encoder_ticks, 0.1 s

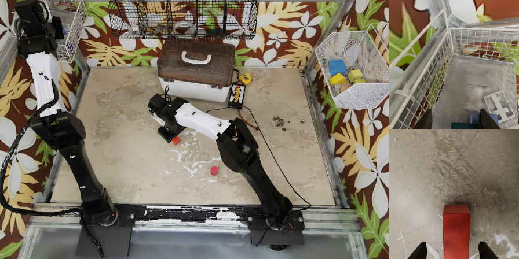R joints 50 135 117 -59 2 2, 323 91 53, 14 15 -98, 74 -67 0, 53. L joints 18 129 149 -37 -6 15, 592 517 391, 86 40 -31, 31 -90 -30, 44. Camera -134 -34 925, 48 3 -87, 2 -100 -2
2622,3584,3377,1377,2069,2075,53,2252,3520,3748,1622,1980,2219,44

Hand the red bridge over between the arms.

2620,3615,3379,1390,2070,2076,54,2252,3521,3748,1622,1979,2219,44
